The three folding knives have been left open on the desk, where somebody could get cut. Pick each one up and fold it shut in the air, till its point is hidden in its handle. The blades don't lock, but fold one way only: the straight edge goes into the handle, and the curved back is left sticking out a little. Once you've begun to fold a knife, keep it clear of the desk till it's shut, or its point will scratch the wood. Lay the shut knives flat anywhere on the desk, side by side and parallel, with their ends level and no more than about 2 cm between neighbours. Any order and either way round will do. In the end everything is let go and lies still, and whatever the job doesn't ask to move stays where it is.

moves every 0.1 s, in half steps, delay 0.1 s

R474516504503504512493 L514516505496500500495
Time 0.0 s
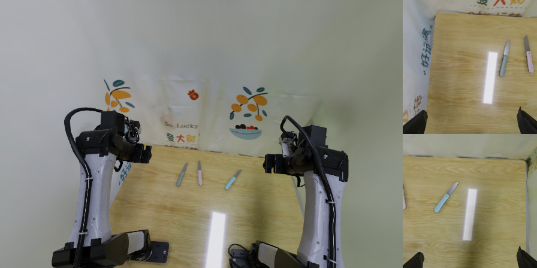C548 R574635329502588547600502492092 L439635340505588547599499490092

R450530508508508525493 L529532512494498500495
R428538508511512533489 L541544517492496501493
R414534503513514539492 L544548519492492501495
R414530501513514541500 L539548517492490501500
R414532501511514541493 L540552519490488501494
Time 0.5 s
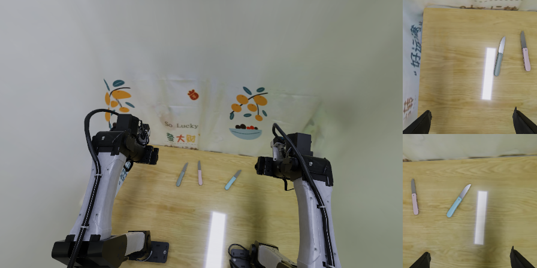C548 R565644331494586551598514489078 L447642342507590542599498488083

R414534503509514541493 L544554521490488501494
R412538501507514542500 L546556520490488501500
R438524497505514532500 L529540514494488502500
R438524497505514532492 L531540514494488502495
R432526502507514534492 L540546519494490502495
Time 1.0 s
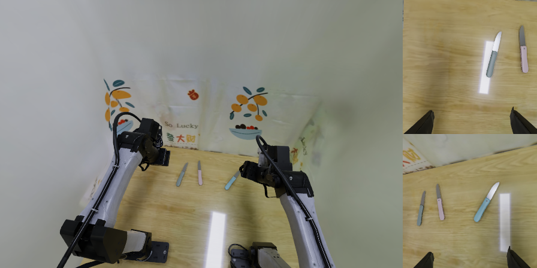C548 R550652333481579558593534484070 L456653345505593536600498491076

R422536498507514538500 L552560520490490503500
R445526494502514530500 L535546513492490503500
R449526494500514528492 L535544513494488502495
R440528501504514530492 L541546517496490500495
R428538500505514534500 L554562518492490503500
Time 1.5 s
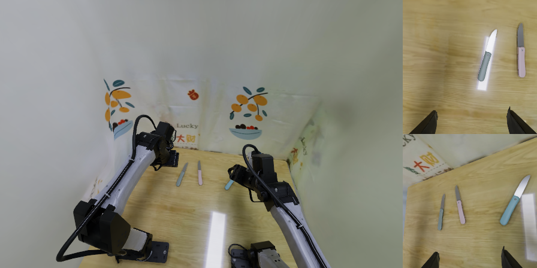C548 R536659334470571564584551484058 L465662348504595531600498494069

R454530496500514526500 L537550511492490503500
R455528496500518526493 L537548511492490503495
R446526500504518530493 L543548517494490502495
R434536497505518532500 L556560518492490503500
R459530495498516524500 L539546513494492502500
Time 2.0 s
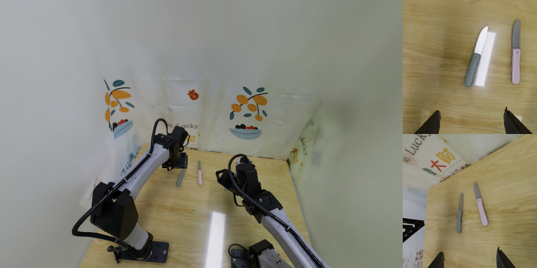C548 R522666335460561569573566484050 L474673350502597525600499497064

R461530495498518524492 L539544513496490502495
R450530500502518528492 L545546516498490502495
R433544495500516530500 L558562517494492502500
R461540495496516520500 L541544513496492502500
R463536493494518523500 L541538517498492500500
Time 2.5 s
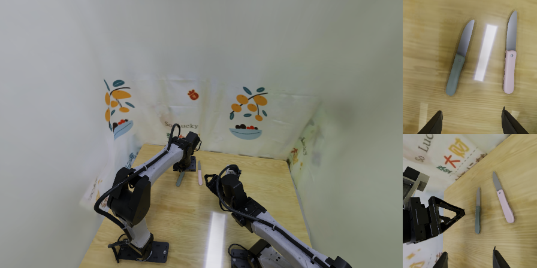C548 R509672334454550573560579484043 L484686351500598518600501499059

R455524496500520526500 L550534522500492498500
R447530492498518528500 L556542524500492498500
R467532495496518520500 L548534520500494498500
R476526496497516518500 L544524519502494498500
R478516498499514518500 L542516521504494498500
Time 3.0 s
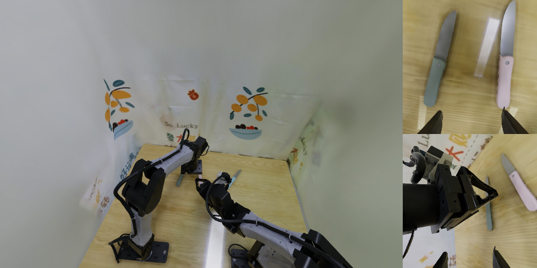C548 R499677333451543576547587482043 L490695352497599513600502502059

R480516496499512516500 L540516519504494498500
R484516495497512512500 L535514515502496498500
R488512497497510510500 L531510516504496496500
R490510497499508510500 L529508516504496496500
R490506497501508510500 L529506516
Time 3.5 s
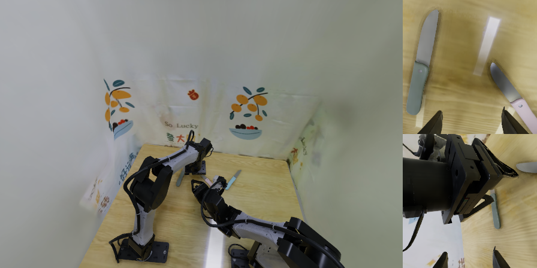C548 R494680332451537579536591480043 L495700354497599511600503505059

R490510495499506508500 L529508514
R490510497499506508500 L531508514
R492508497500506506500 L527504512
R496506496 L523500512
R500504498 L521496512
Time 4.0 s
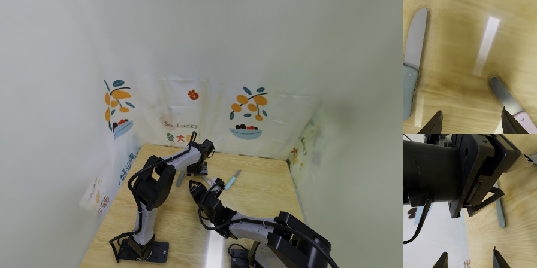C548 R491681332451534581531593480043 L497702354497599511600503505059

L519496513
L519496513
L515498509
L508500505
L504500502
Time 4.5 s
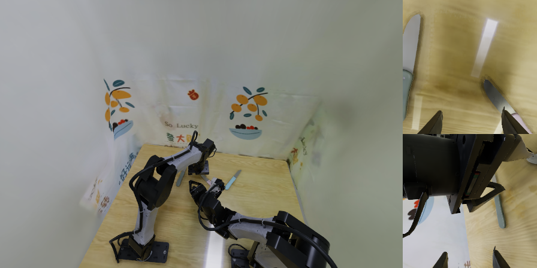C548 R491681332452533581531593480043 L499702355498599513600501506059

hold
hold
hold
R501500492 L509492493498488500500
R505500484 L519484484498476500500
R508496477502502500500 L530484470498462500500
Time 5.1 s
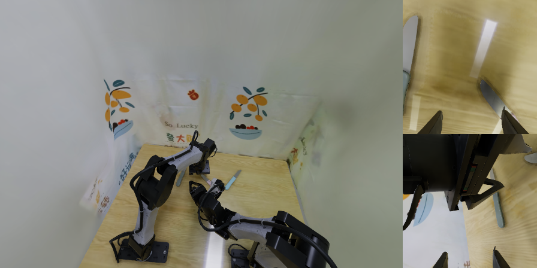C548 R491682331452534581531593479043 L500701355498599513600501508059

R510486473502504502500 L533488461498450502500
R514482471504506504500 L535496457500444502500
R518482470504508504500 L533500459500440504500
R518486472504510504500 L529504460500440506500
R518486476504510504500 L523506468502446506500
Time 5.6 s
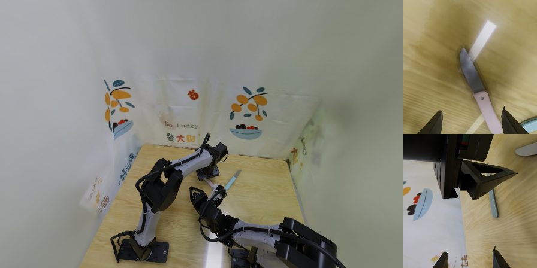C548 R492682324453534582531593480043 L511699347497599511594499534059

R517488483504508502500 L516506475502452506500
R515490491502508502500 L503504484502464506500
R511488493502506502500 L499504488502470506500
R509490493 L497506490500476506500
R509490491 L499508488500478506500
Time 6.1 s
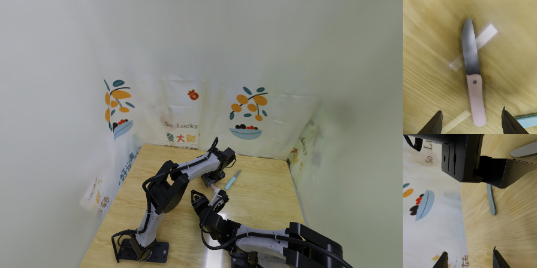C548 R494681321455532583530593480043 L516700342494599510583499556059

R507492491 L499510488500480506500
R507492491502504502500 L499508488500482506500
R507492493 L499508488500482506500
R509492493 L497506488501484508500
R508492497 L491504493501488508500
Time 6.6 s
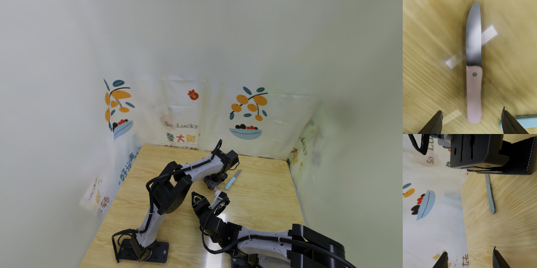C548 R495681319456532584530593481043 L519701340493599509576499565059

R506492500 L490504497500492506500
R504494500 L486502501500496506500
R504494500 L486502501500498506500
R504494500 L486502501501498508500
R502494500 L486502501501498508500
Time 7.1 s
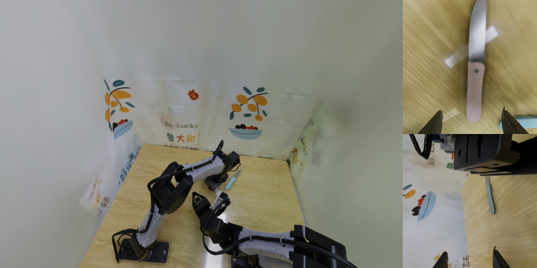C548 R495681318457531585530593481043 L520702339492599509574500567059

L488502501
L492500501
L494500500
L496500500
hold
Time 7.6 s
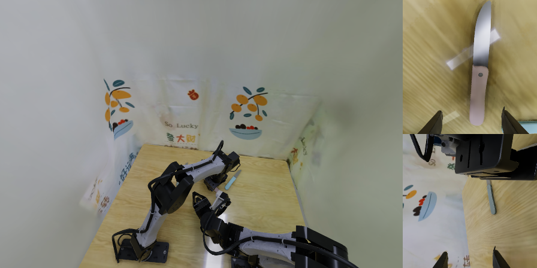C548 R496680318457531585529594481043 L518702339489599509573502568059

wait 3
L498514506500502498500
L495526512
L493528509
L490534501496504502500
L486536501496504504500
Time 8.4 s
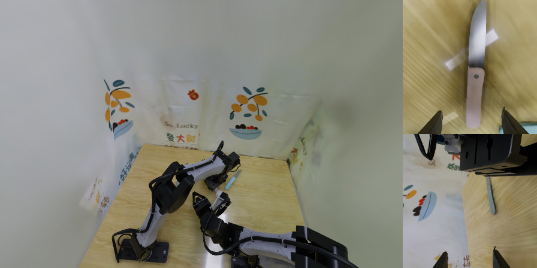C548 R496680318457531585529594481043 L519703340490599510574500568059

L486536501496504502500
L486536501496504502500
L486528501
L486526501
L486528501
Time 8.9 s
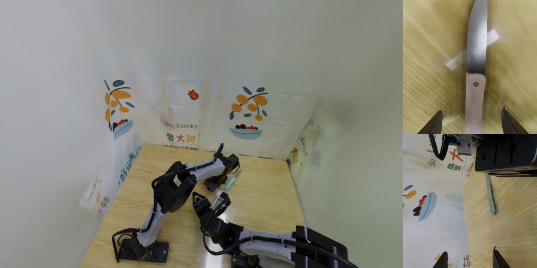C548 R496680318457531585529594481043 L519707340490599510574501567059

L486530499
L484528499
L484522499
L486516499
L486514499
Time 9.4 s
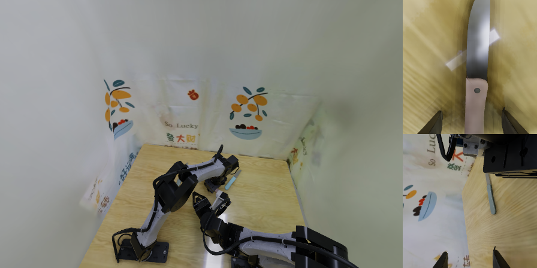C548 R496680318457531585529594481043 L519710340490599510574501567059

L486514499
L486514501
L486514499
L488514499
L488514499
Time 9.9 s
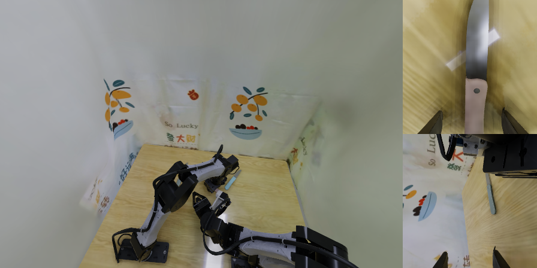C548 R496680318457531585529594481043 L519710340490599510575501566059

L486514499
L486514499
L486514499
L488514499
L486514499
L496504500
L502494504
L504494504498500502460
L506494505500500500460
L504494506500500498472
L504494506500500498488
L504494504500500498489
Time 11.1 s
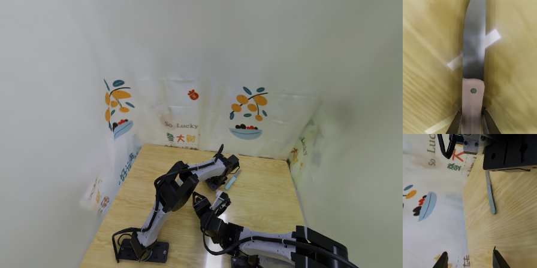C548 R496680318457531585529594481043 L519710341489599509575502566020

L504494504500500498489
L502494504500500498489
R494502504500500502500 L502482502
R491504509500500504500 L500472502
R485510515500500506500 L480460506498504496490
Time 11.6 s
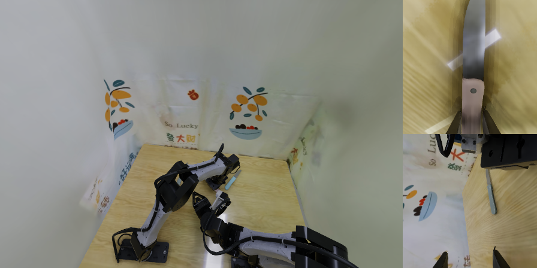C548 R495680318457530585528594481043 L519708341488599509575503566020

R484516519500500506500 L459450509498506494490
R482520520500498506500 L437442511495510492490
R484520521498498506500 L426434506495512488490
R487520519 L436442501495514488490
R486518519498498504500 L433452495493516491490
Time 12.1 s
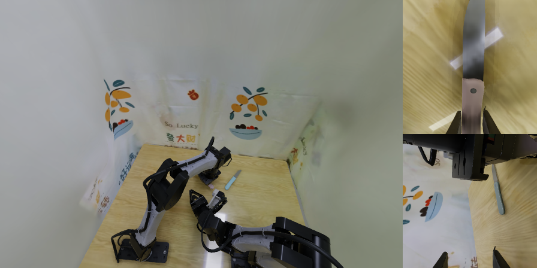C548 R492680321455526586522596483043 L511702344490599506576504565020

R482512522501498508500 L429458492491518491490
R482514524499498508500 L425460490489518491490
R482512526499496508500 L423456492491518489490
R480508526499496510500 L427458490493520489490
R478508524499496508500 L433464487495520488490
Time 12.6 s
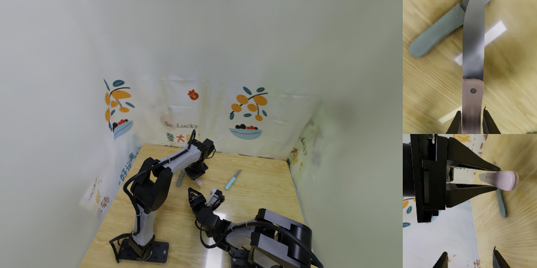C548 R489683325454523586517597484043 L494695346494600500580504560020

R481508518498496506500 L451472486495518490490
R485504517500498506500 L461476483495516492490
R487502519 L466480483495514492490
R487504519500498504500 L466480483497510492490
R489502517 L471480486499510492490
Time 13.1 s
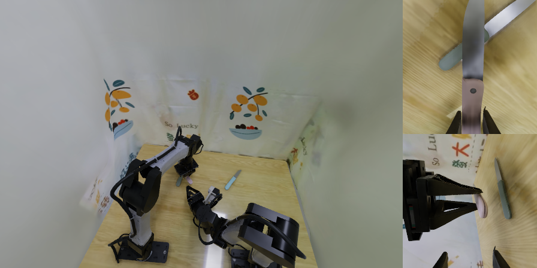C548 R487684327452521585514598484043 L484691346497600497584504555020

R491504515 L477482484499508492490
R491502515500498504500 L481484484500508494490
R491502515 L481486484500506494490
R491504515 L481484486500506494490
R491504513 L481484486500506494490
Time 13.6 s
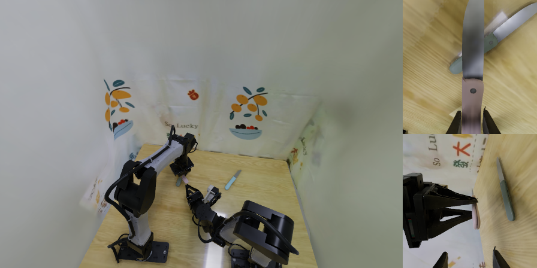C548 R486685329452520585513598484043 L479690346499600496585503552020

R493502513 L487486485500506494490
R495500510 L493488485502504496490
R495500510 L497490484
R495500508 L497490484
R495500508 L499488486
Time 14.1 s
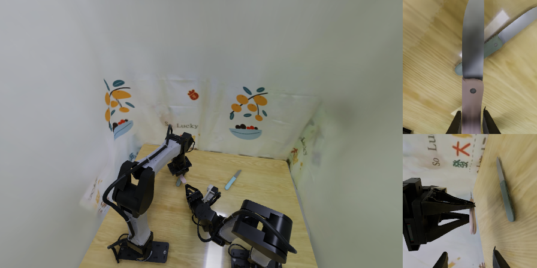C548 R486685329452520585513598484043 L477689345499600495586503551020

R496502506 L499488486
R498502504 L501490492
L502496494
L500500496
hold
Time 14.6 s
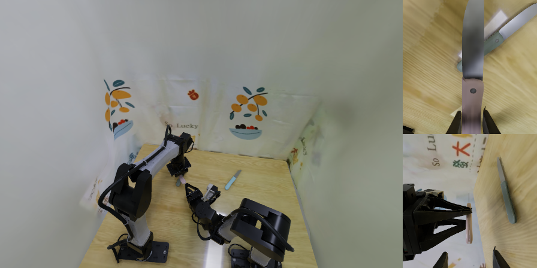C548 R485685331452520585512598484043 L477688344501600496586501551020

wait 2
R495500510500500502500
R491500519
R486504525
R484504523
R484506521
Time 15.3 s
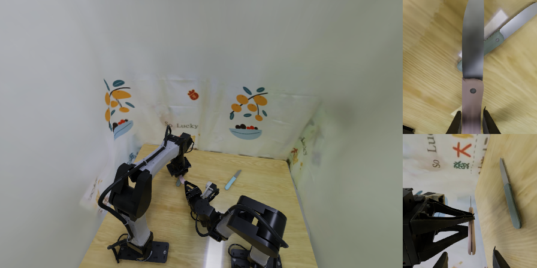C548 R484685334452519586511598484043 L477688344501600496586501550020

R487504517
R489504515
R489504513
R489504513
R491506513
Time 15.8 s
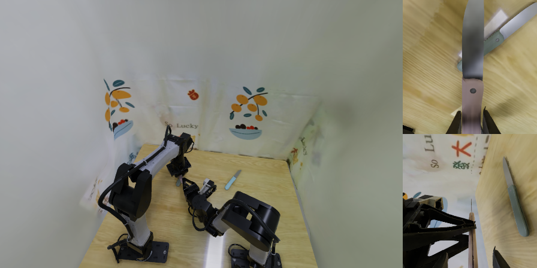C548 R481686338452519585510598484043 L477688344501600496586501550020

R495504508
R496504502
hold
R498502500500498498486
R498502498500498498486
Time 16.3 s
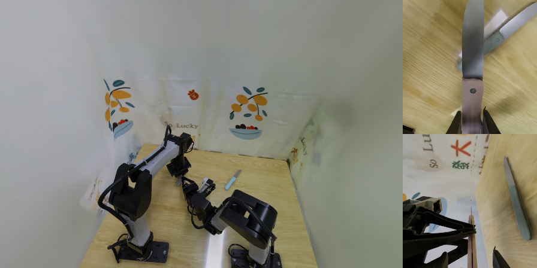C548 R480686340451519585510598484039 L477688344501600496586501550020

R500502498500498498493
hold
hold
hold
hold
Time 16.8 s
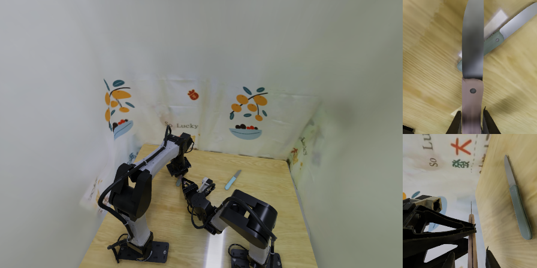C548 R480686339451519585510598484029 L477688344501600496586501550020

hold
R502502500500500498472
R502502500500500500472
R500500500500500500492
R500498500500500500493
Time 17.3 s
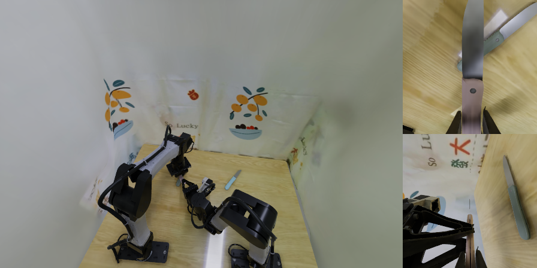C548 R480686339451520585511598484009 L477688344501600496586501550020

R502498500502500500493
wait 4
L500498500498500500521
L500496500498500500521
L500484502500500500527
R502506498 L499474508502500498514
R500506498 L480468528504500498515
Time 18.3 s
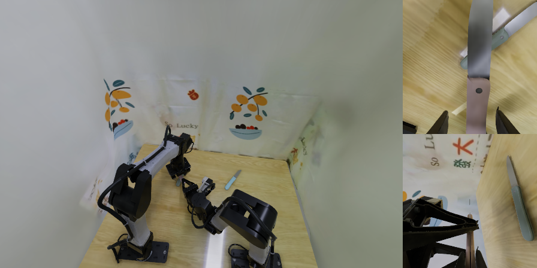C548 R480686340450518585511598485009 L476687342500600494586503550050

R502506498 L459468543506500498509
R502506498 L435482545
R500506498 L425498536
R500504498 L424506526500508500500
R500504498 L428522522500508500500
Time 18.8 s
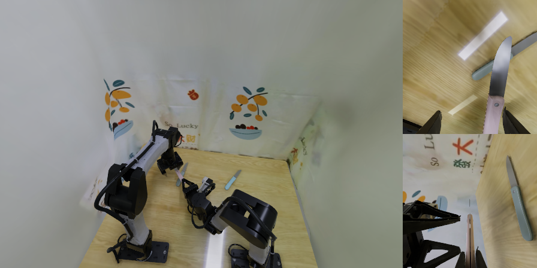C548 R480686340450518585511598485009 L465683348502600495584500554061

R500504498 L431540520500510502500
R500504498 L453540514498508502500
L476546504496508502500
L496554498496508502500
L500554494494504502500
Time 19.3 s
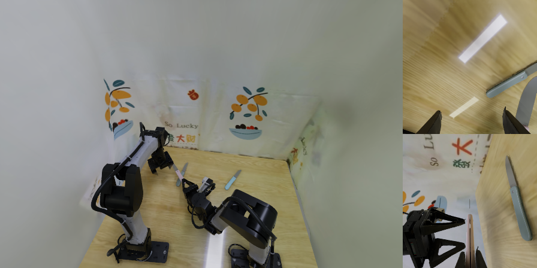C548 R480686340450519585511598485009 L455687351503600497586499552061

L500544494494502502500
L511532509
L522526520494502502500
L535522533
L550512546
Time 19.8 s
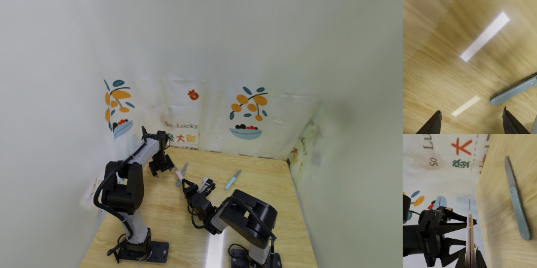C548 R480686340451519585511598485009 L455693351503600495586500551061

L563506537
L568504525
L569502504
L568500493
L559498479
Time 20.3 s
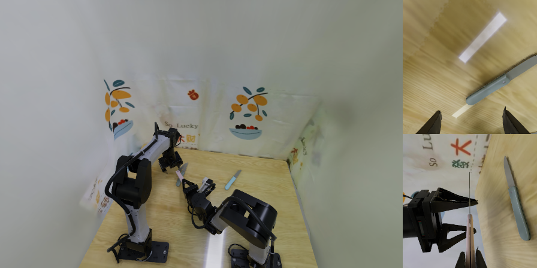C548 R480686340451519585511598484009 L466693355502600496587500549061

L548496476
L536492475
L524490470
L516490469
L512492471
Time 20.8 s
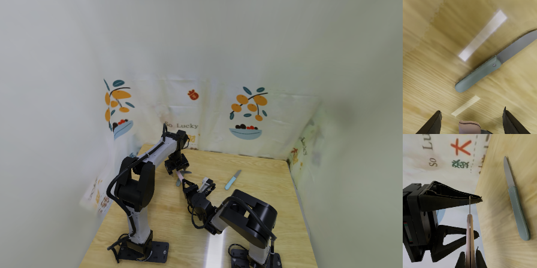C548 R480686340451519585511598484009 L473692351502600495587501550061

L510494475
L510494477
L512494477
L510496479
L513496485500500500476
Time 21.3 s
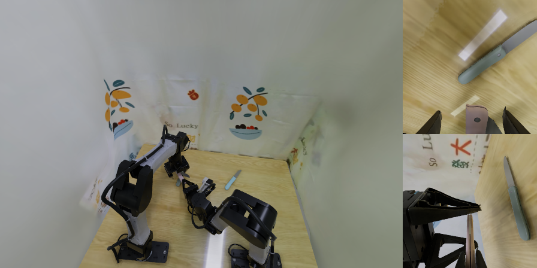C548 R480686339451519585511598484009 L474691347502600496586501550061

L513498491500498500476
L513500493500498502489
L511500493
L509500493
L508500495
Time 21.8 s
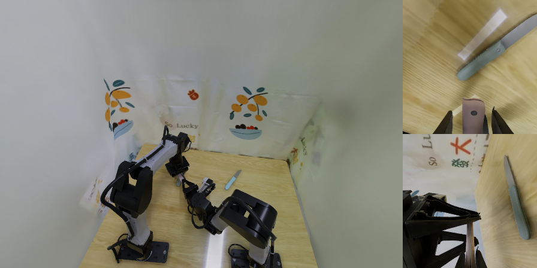C548 R480686339450519585511598484009 L475690346502600496586500551038

L506500496
L504500496
L500500498500500502474
L498500498500500500474
L498500498500500500487
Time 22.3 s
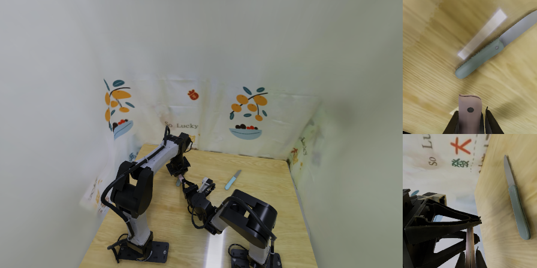C548 R480686339450519585511598484009 L476690346502600496586501551024

L498500498500502500490
L498500498500502500490
L498500500500502500490
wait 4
R502500500500502500519
R502500500500502500519
R511496485500502500523
R520492468500500500510
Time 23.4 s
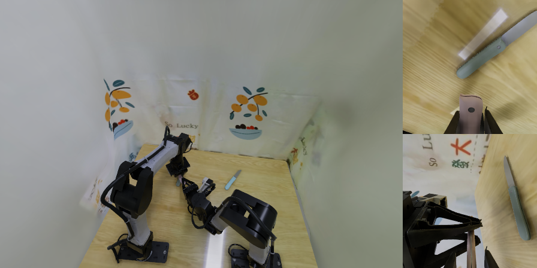C548 R481686339451519585511598484029 L475691345502600495586501551023

R534486445500500502505 L497500510
R537474433 L491502519
R531474441 L513508535504510502490
R525480456 L532514550506522502490
R516488473 L555522560508532503490
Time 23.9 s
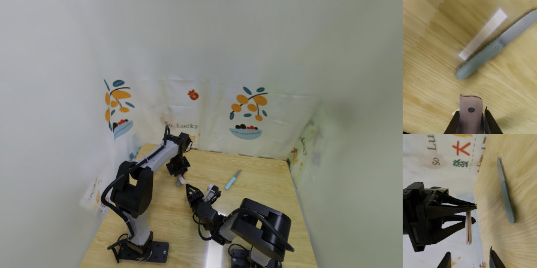C548 R486685330451519585512598484036 L476690346502600496587501549023

R513494481 L569530559508538503490
R509496487 L566526551510536503490
R505496490 L568526553510534503490
R501496492 L571526554512534503490
R500496494 L573530554512534503490
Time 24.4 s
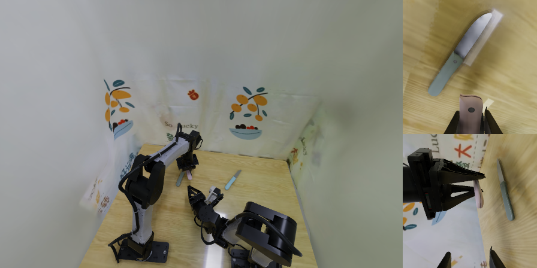C548 R488684328452519586511598485036 L487694356500600501596500528023

R498498496 L574534550510536503490
R496498498 L576536552512538503490
R496498498 L570536548512534503490
R492498503 L561538539510532503490
R492498505 L551536536508526503490
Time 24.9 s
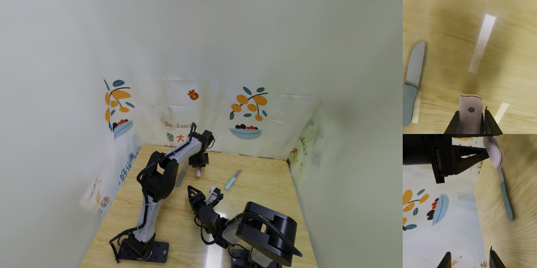C548 R488684328452519586511598485036 L500699363500600507600499505023

R490500505 L547534534508524503490
R486498505 L538530529506518502490
R485496507 L528532522506512502490
R483494509 L519534516504506500490
R485494509500498502500 L515536513
